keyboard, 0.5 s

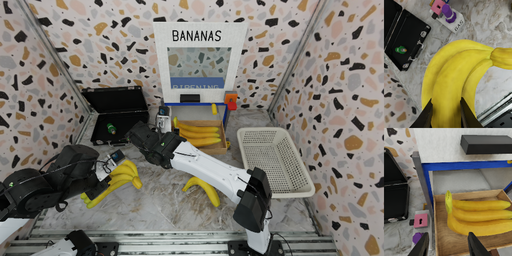R -77 521 422, 13 46 88, 99 -4 -13, 50. L -273 543 252, 10 82 57, 65 38 -65, 31. Camera 795, 1 77 64, 100 -1 0

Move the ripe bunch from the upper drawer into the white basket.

R> d9 f22 w50 j2 x1 L> x31
